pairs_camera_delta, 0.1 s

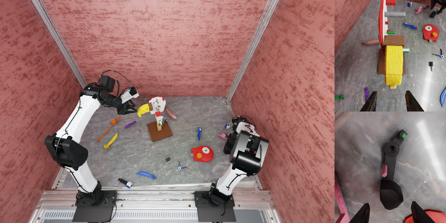R 387 233 898, 3 66 75, -52 65 -55, 52. L -183 -18 789, 66 26 70, 34 73 -59, 37. Camera 889, 0 -64 -77

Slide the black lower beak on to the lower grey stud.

R: position x=-3 y=+9 z=+11 rotation rx=+0.6 ry=+0.2 rz=-0.2 grip=+1 | L: position x=+0 y=+0 z=+0 rotation rx=+0.0 ry=+0.1 rz=+0.0 grip=-1
